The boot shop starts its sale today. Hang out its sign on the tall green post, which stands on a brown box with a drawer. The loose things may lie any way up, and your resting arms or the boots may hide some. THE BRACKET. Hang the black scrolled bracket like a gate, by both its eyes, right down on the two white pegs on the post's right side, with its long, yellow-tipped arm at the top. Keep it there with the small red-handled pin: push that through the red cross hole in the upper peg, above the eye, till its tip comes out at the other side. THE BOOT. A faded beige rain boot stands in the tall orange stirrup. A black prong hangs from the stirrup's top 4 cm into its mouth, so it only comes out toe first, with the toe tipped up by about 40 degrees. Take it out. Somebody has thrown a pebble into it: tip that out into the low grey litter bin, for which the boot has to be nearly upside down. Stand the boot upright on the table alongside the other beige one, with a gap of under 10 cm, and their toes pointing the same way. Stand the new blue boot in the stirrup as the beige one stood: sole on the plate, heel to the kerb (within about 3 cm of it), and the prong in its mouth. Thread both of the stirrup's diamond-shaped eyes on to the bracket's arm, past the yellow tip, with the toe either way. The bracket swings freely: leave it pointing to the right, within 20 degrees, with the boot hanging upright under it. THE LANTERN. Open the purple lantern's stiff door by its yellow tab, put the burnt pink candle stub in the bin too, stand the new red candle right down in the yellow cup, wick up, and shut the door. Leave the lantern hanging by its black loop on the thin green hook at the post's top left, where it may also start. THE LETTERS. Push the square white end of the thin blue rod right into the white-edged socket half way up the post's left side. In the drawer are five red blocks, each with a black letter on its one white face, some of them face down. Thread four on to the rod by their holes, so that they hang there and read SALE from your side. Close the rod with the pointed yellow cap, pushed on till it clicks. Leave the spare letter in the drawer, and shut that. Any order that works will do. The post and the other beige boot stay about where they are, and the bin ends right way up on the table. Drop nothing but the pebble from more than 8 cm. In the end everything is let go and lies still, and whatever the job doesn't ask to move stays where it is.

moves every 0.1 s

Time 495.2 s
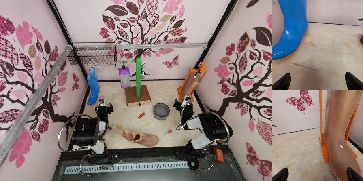C551 R602697378522520595597504476091 L434705374478535591597501523091

L502508496494503502500
L504516492489507505500
L507523483481513509488
L509524476476518512488
L507524466471523514480
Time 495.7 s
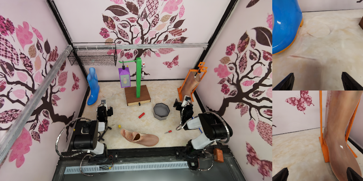C551 R602697378522520595597504476091 L435711369485549586599511511077

L507526458466528516486
L506523454464531517478
L507520450463534516485
L506517446463535515477
L505514443463535514485
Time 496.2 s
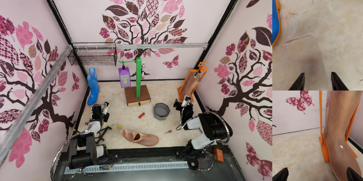C551 R602697378522520595597504476091 L435714355497576564592528472041

L505511441463536512477
L504507439464536511485
L502504439464536509489
L501501438465536508500
L499500441466535506500
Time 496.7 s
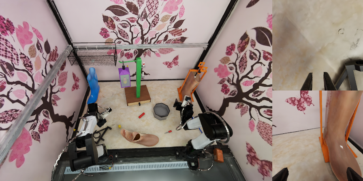C551 R602697378522520595597504476091 L433714339503595531568521430020

L497500443467533506500
L496499452471527504500
L496498460476522503500
L496497472483515502500
L497497481488509501500
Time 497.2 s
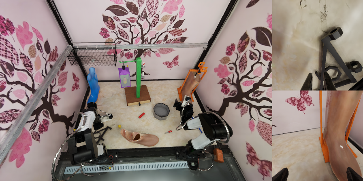C551 R602697378522520595597504476091 L432714328502600504545503411020

L498498487492505500500
L499498490494503499500
L500498491495502499500
L500498492496501499500
L500498492496501499500
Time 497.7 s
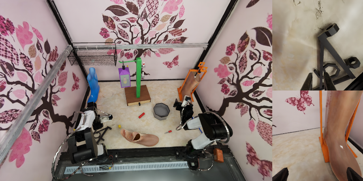C551 R602697378522520595597504476091 L431713326502600501542500409020

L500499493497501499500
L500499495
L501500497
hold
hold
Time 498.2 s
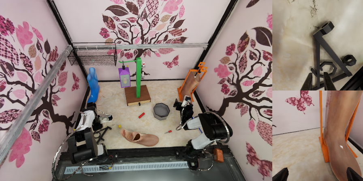C551 R602697378522520595597504476091 L431713325503600499541498409020

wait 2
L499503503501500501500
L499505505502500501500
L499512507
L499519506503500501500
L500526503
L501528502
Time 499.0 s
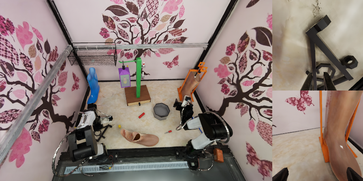C551 R602697378522520595597504476091 L431718325502600499541498409020

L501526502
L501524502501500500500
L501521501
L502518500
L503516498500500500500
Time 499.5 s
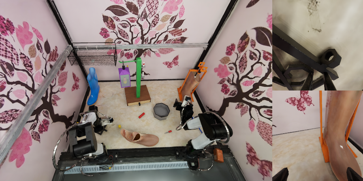C551 R602697378522520595597504476091 L431724325502600498541497409020

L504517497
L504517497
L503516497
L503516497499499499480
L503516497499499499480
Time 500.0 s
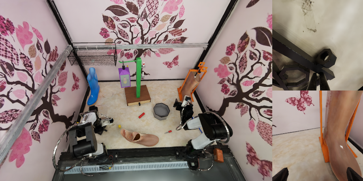C551 R602697378522520595597504476091 L431724323503600496541495409004

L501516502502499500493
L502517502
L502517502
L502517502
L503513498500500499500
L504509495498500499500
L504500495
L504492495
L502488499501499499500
